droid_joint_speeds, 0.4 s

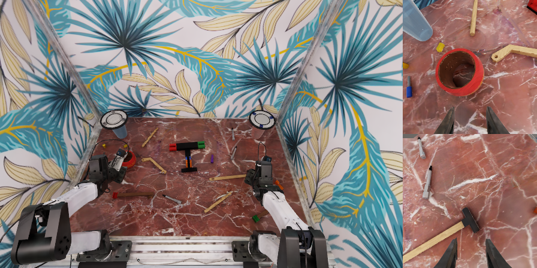R joints -2 65 27 -10 7 21, 300 -334 85, 65 -13 -75, -37 -91 -16, 36. L joints 5 77 29 4 9 27, 344 311 81, 72 -8 -69, -33 -91 -24, 37. Camera -110 -60 911, 63 -2 -78, 0 -100 2

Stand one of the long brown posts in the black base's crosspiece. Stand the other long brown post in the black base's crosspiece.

[-0.18, 0.00, 0.19, -0.74, -0.15, 0.28, 0.62, -0.04, 0.03, 0.24, -0.66, -0.08, 0.55, 0.61]
